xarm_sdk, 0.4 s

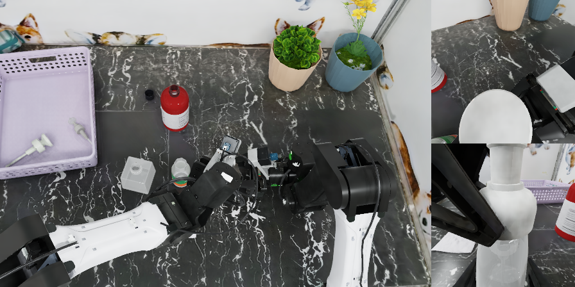R 323 -99 56, 1 100 -3, 100 -1 1, 52. L 320 -90 124, 74 -41 -53, -48 -87 0, 42. Camera -4 2 858, 45 -9 -89, -5 -100 7
right.set_servo_cartesian([323.3, -98.5, 55.8, 156.6, -88.2, 112.9])
right.set_gripper_position(475)
left.set_servo_cartesian([320.3, -90.2, 124.1, -180.0, -57.8, -29.0])
left.set_gripper_position(389)

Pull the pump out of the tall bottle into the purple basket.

right.set_gripper_position(109)
left.set_servo_cartesian([319.9, -89.7, 178.4, -181.2, -59.4, -25.8])
left.set_gripper_position(0)
